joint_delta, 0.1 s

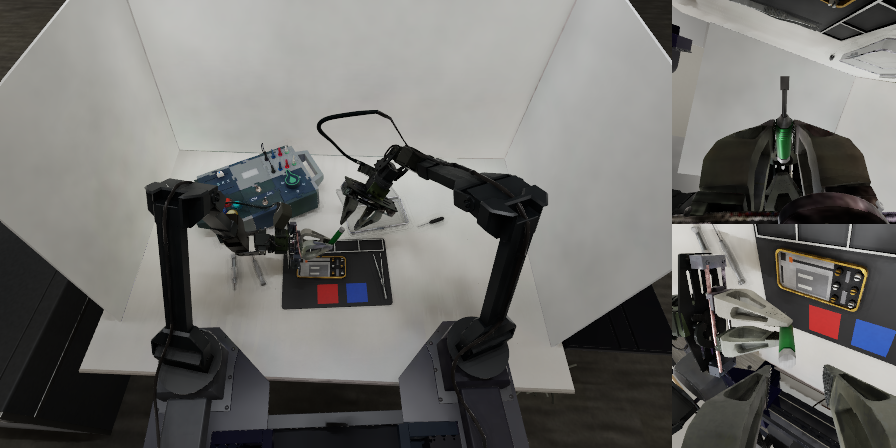R joints 17 18 15 39 72 1, 316 -53 187, -32 55 -77, -11 -83 -55, 35. L joints -14 33 42 76 -76 -34, 293 6 128, 5 -98 -18, 94 11 -31, 14. Camera -193 10 961, 55 -3 -84, -5 -100 0

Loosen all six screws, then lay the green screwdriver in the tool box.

R502500499501500495499 L500500500500500500486
